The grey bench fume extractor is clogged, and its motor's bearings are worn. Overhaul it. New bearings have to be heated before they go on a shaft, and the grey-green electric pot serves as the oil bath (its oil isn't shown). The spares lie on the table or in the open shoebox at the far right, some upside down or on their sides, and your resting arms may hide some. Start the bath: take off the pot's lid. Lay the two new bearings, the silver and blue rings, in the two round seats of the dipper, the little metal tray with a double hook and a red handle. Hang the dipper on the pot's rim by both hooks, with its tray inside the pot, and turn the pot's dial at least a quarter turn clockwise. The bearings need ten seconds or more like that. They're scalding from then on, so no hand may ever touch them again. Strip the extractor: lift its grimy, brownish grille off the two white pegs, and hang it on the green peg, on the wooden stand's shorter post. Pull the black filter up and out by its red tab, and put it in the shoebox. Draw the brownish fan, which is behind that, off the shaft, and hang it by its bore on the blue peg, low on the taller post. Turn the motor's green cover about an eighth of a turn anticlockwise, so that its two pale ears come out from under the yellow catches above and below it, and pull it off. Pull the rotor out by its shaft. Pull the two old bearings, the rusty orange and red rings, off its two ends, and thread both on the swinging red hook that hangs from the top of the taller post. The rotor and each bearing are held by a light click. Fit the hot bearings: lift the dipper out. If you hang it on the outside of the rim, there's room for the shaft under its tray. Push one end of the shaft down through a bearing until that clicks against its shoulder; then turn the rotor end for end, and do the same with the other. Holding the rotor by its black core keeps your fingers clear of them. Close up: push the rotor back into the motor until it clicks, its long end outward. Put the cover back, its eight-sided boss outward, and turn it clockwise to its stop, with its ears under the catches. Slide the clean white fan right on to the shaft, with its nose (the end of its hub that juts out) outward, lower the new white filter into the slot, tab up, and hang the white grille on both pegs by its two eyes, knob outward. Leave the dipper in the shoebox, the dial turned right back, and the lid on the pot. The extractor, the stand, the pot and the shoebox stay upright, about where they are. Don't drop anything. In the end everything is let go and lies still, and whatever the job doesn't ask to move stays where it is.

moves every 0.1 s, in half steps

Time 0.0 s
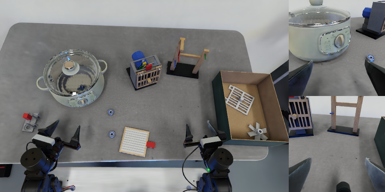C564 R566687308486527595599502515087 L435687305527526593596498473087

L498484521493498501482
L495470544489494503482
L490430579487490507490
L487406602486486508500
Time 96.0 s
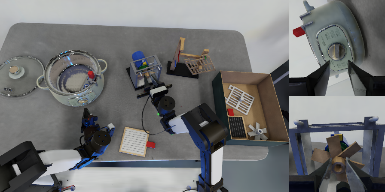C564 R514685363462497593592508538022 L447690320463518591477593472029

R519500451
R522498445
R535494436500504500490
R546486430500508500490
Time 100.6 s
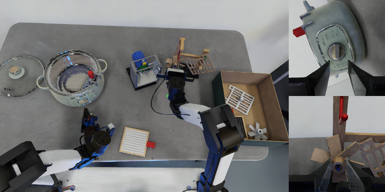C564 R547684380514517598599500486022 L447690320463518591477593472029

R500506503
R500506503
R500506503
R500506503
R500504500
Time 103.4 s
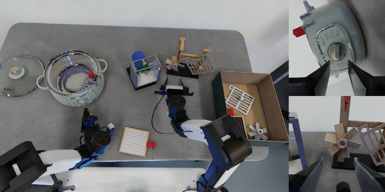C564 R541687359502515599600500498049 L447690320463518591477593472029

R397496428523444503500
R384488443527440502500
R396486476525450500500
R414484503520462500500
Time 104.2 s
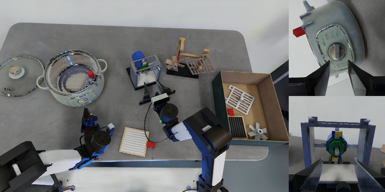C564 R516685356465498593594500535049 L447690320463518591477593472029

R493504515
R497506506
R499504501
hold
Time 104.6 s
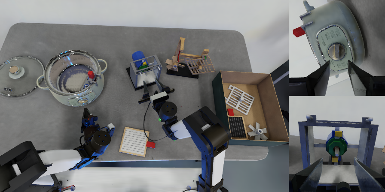C564 R516686358465498593593500536049 L447690320463518591477593472029

hold
hold
hold
hold
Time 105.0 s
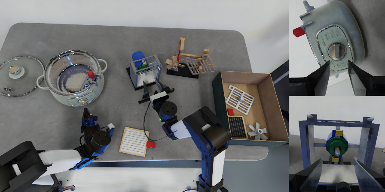C564 R516686358464499593593499536049 L447690320463518591477593472029

hold
hold
R494498511501498499500
R490498524
R485500534
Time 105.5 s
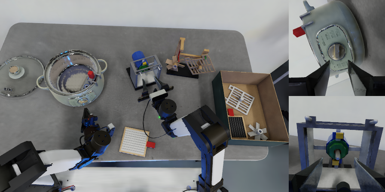C564 R514685361463498593593499537049 L447690320463518591477593472029

R482504539
R482504542
R481504544
R485504537
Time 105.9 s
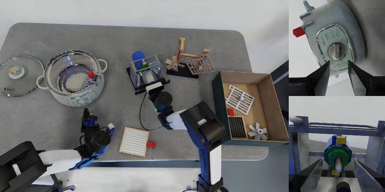C564 R511685369463498593593498537049 L447690320463518591477593472029

R488506528
R494506517
R496504510
R497502503
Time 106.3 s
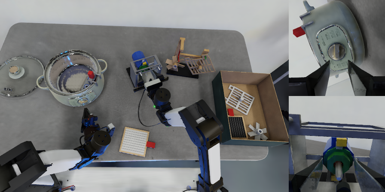C564 R510685372463498593593498537049 L447690320463518591477593472029

hold
R500502500500500500460
R500502500500500500460
R500502500500500500464
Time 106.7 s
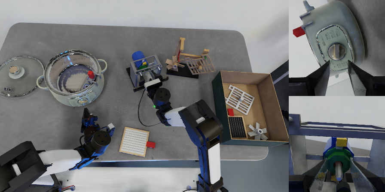C564 R510685372463498593593498537036 L447690320463518591477593472029

R500502500500500500465
R500502500500500500465
R500502500500500500465
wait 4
R500502500504500487490
R500502500509500475490
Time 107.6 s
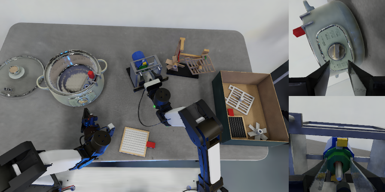C564 R510685372463498593593494537036 L447690320463518591477593472029

R500500500518502455490
R500502500524502441490
R500502500527502433490
R501502501527502430490
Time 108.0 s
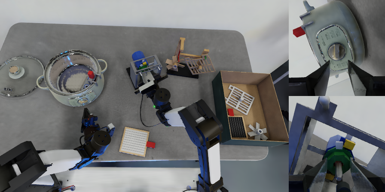C564 R509685372462498592584458534036 L447690320463518591477593472029

R501502501524502438490
R500502500522502445490
R501502501515502461490
R501500501510502473490
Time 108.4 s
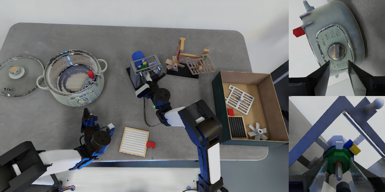C564 R509686372461498592567431527036 L447690320463518591477593472029

R501502501504502487490
R501502501500502494490
hold
hold
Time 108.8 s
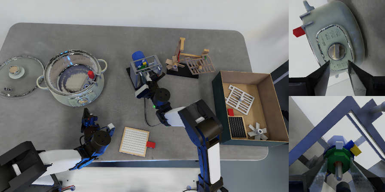C564 R509686372461498592564428526036 L447690320463518591477593472029

R503502492
R506502483
R513500468
R519498459
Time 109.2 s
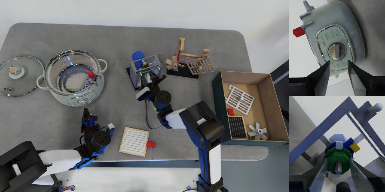C564 R511687368461500592564428526036 L447690320463518591477593472029

R522498445
R526492438
R531492428497500500490
R535486424496502499490
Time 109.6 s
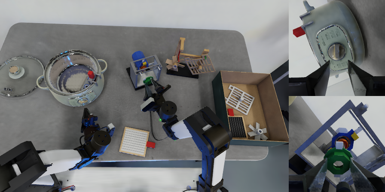C564 R516688355461504592562427530036 L447690320463518591477593472029

R539496423472500488490
R544512422445500478490
R548528417428500472490
R551552412420500466490
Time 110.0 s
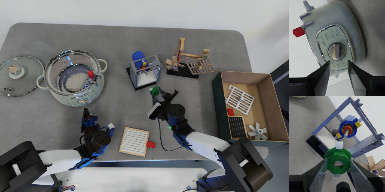C564 R524688341464537586552432551036 L447690320463518591477593472029

R552558408419498465490
R553550405420498466490
R553544402420498469490
R553540402421500468490
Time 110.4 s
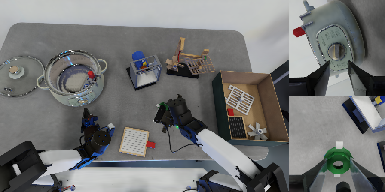C564 R533696325477580555538455581036 L447690320463518591477593472029

R553536399423500469490
R553532399423500469490
R548530406428498472490
R542526414437498475490
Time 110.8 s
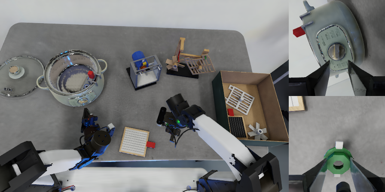C564 R542702309496599513533490594036 L447690320463518591477593472029

R525530445461498485490
R510536473482500495490
R500530494
R496520501
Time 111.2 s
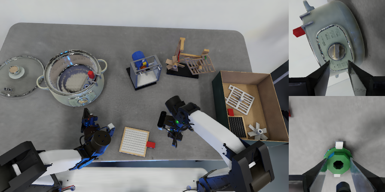C564 R545708304501600499533501595035 L447690320463518591477593472029

R494506503
R494504503
R494504503503500503515
R493502504503500503515
